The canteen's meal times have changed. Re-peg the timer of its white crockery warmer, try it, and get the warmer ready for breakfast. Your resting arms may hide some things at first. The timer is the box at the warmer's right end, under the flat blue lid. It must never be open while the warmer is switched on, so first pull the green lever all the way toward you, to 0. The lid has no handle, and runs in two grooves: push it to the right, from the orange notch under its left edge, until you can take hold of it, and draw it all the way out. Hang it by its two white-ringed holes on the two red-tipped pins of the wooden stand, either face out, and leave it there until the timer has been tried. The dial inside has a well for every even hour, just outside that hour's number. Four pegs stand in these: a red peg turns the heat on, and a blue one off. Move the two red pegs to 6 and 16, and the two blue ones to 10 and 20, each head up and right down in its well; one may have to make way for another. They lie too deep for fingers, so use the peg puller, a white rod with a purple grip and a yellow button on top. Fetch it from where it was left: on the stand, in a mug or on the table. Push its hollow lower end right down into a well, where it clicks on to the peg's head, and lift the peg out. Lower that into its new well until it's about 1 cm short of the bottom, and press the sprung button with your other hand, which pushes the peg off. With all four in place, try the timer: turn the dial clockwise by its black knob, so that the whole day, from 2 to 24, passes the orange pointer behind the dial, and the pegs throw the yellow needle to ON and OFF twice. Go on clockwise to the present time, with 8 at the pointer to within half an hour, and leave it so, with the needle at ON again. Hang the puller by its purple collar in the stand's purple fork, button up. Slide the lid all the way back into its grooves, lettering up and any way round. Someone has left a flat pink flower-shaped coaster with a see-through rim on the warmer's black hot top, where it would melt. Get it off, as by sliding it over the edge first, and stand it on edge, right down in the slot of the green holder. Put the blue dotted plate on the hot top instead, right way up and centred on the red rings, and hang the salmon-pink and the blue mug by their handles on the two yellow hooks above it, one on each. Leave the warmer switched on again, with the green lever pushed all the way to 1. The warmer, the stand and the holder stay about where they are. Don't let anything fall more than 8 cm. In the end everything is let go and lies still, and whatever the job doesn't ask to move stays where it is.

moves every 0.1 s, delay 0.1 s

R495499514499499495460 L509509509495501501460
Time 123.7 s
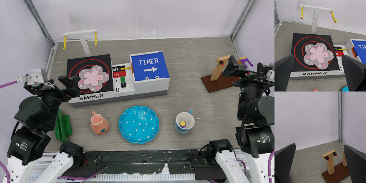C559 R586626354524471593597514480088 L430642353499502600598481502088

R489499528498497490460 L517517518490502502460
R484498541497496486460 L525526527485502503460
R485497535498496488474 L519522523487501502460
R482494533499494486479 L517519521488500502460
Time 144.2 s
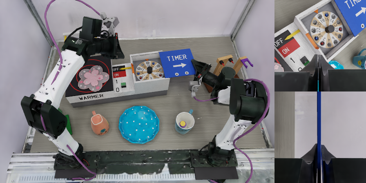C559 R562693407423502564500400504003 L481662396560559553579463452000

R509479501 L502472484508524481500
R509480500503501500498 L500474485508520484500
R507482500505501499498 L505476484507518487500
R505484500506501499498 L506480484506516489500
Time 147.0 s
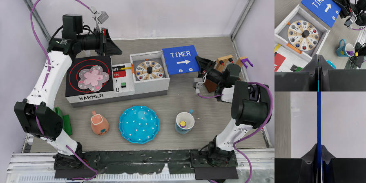C559 R565686408425502566501400505003 L480651391586535537551452428000

R520465508482519513498 L500502501
R520471504478520515498
R519483501474521517498
R518491496472521519498
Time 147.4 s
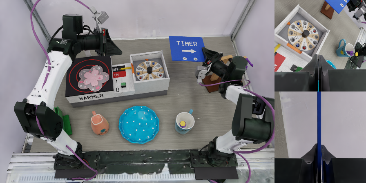C559 R571671409436502577512401512003 L480651391586536537551452428000

R516493492472522519498
R512492486473521520498
R510491483474521520498
R509493478475521520498
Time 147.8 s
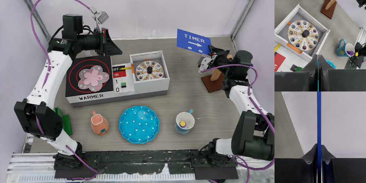C559 R575664406451509586530408527003 L480651391586536537551452428000

R509495475476521520498
R507498471477521521498
R507499469478521521498
R507499466479522521498
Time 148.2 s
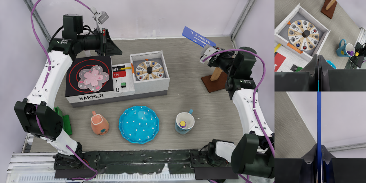C559 R577659398464518592549420535003 L480651391586536537551452429000

R507499464480522521498
R507500462480523521498
R506502460481523521498
R507504459482523521498
